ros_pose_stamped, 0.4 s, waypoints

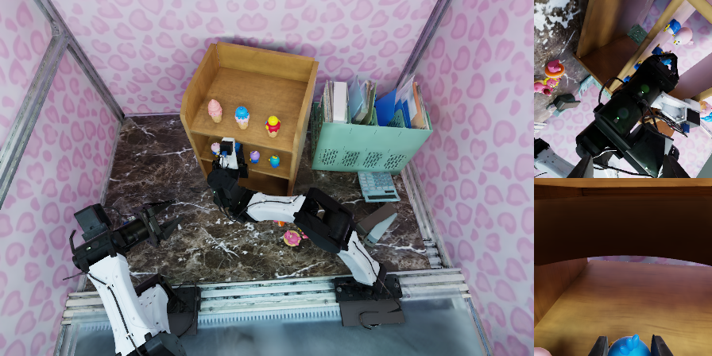R 407 73 222, 98 -19 -2, -19 -98 2, 29. L 194 236 249, 60 -72 -35, 68 24 69, 47. Camera -110 2 972, 47 -2 -88, -6 -100 -1
right_pose: {position: {x: 0.4067, y: 0.0733, z: 0.2225}, orientation: {x: 0.712, y: -0.061, z: 0.695, w: 0.076}}
right_gripper: {position: 0.0288}
left_pose: {position: {x: 0.1944, y: 0.2365, z: 0.2486}, orientation: {x: 0.617, y: 0.542, z: -0.012, w: 0.571}}
left_gripper: {position: 0.0469}

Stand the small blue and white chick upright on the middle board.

right_pose: {position: {x: 0.4052, y: 0.0802, z: 0.2108}, orientation: {x: 0.715, y: -0.055, z: 0.692, w: 0.081}}
right_gripper: {position: 0.0000}
left_pose: {position: {x: 0.1944, y: 0.2366, z: 0.2489}, orientation: {x: 0.617, y: 0.542, z: -0.012, w: 0.571}}
left_gripper: {position: 0.0472}
